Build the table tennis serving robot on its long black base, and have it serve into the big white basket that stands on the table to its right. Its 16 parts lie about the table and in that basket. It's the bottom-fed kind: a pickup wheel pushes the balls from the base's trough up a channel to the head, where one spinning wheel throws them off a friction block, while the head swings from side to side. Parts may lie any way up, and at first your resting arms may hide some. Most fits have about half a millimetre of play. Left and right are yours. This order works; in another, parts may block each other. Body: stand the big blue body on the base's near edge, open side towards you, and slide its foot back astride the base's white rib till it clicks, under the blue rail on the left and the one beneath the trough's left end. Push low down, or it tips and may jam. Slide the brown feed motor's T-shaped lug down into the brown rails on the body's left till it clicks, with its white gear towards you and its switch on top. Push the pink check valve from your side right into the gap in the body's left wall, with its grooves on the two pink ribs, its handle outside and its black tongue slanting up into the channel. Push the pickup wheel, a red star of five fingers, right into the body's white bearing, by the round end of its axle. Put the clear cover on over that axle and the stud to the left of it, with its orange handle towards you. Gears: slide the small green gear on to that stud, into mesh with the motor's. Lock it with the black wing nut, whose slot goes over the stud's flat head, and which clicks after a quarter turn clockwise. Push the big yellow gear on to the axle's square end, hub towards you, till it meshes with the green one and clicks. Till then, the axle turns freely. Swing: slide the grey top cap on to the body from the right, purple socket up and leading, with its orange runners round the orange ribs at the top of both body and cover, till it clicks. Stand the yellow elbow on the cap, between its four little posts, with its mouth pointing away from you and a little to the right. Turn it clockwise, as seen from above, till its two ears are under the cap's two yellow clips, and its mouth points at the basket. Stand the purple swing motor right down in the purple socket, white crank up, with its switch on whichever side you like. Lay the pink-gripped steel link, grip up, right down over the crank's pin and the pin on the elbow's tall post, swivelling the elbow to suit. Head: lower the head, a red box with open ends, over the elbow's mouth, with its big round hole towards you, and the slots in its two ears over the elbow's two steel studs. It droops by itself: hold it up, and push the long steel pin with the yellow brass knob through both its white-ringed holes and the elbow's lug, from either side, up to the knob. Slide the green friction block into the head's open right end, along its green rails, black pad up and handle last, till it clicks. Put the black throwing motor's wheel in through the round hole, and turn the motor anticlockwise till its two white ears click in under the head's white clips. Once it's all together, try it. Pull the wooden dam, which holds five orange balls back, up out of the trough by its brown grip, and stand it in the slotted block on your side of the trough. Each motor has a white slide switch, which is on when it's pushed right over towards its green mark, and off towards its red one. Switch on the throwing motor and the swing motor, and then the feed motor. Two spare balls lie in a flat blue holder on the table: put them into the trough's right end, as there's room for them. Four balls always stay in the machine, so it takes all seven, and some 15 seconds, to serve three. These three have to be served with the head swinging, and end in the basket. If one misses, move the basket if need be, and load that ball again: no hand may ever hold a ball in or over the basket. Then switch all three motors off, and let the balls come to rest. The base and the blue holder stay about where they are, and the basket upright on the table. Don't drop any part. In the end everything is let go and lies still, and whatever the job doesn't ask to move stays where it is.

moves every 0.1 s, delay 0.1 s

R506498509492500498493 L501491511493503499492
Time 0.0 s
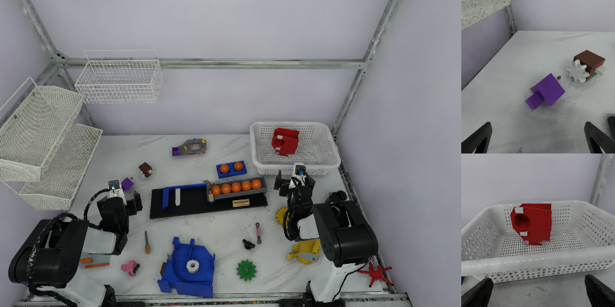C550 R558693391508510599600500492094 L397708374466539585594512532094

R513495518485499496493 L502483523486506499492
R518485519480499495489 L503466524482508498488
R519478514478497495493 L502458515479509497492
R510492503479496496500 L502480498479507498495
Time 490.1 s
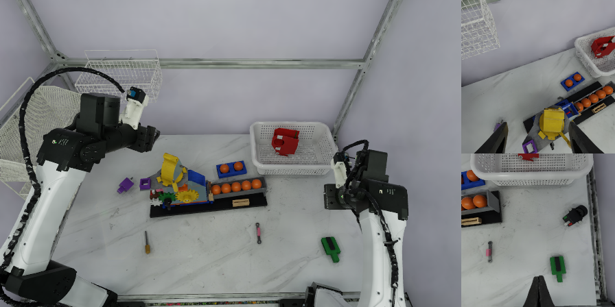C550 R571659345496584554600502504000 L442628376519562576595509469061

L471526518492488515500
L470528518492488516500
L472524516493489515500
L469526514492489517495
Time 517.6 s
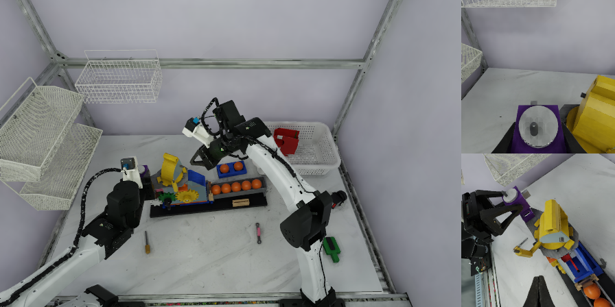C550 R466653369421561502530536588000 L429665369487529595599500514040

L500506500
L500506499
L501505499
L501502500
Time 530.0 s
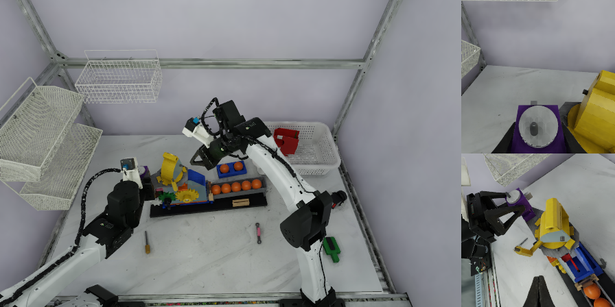C550 R466653369421561502530536588000 L428667369487530595599499514040

L501511501
L501511501
L501511501
L501511501
L501511501
L501511500
L501511500
L501511501
L501511501
L501511501
L501512501
L501513501
L501514501
L501515501
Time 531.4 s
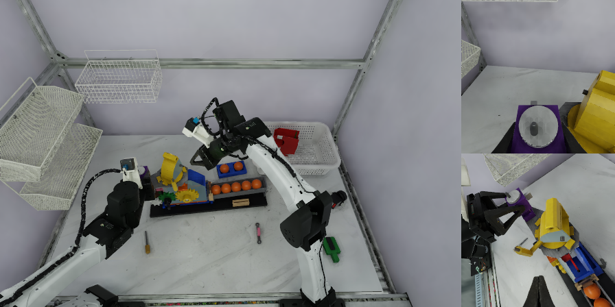C550 R466653369421561502530536588000 L428667369487529595599499514040

L501515501498501500490
L501515501
L501515501
L501516501
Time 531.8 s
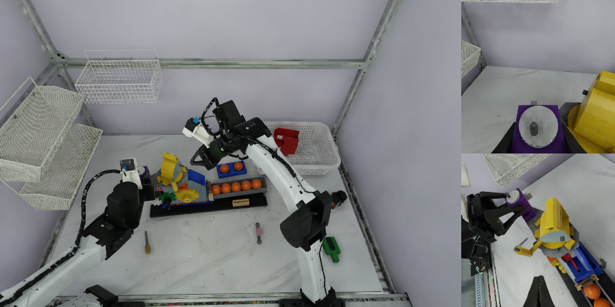C550 R466653369421561502530536588000 L428667369487528595599498514040

L501516501
L501516501
L501516501
L501516501
L501516501
L501516501
L501516501
L501516501
L500516501
L501516501
L501516501
L501516501
L501516501
L501518501
L500519501499500500490
L500520500
L500521500499500500490
L500521500
L501521500
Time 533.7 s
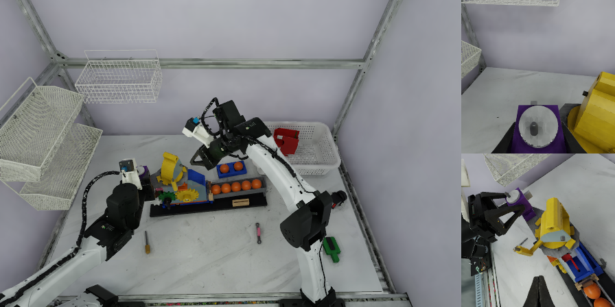C550 R466653369421561502530536588000 L428666369487526596599497514040

L501521500497501501490
L501521500496501502490
L501521500496501502490
L501521500496501502490
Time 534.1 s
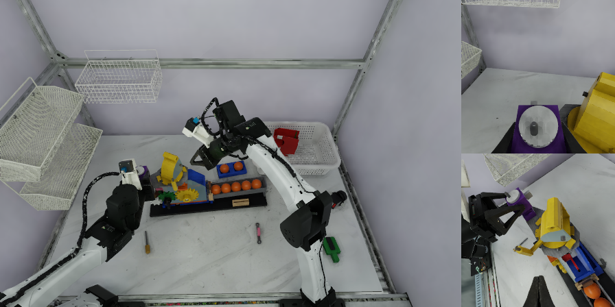C550 R466653369421561502530536588000 L428666369487525596599496514040

L501521500496501502490
L501521500496501502490
L501521500496501502490
L501521500496501502490
L501521500496501502490
L501521500496501502490
L501521500496501502490
L500500500500500500490
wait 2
L501504501
L500503501
L500501500
L500500500500500500490
hold
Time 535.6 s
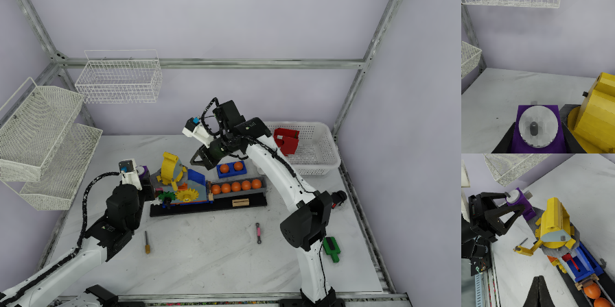C550 R466653369421561502530536588000 L428666369487525596599496514040

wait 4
L501499501499501501490
L501499501498502501490
L502498502496502502490
L502498502496503503490
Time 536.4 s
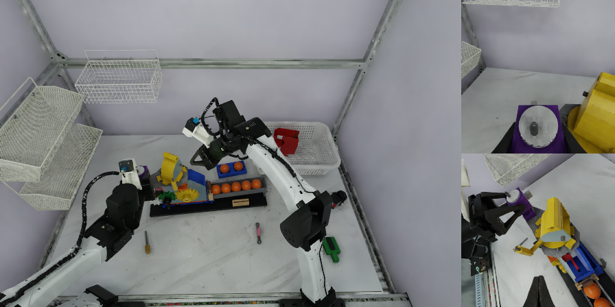C550 R466653369421561502530536588000 L428666369488527596599497514040

L502498502497502502490
L502498501
L502498501
L502498501
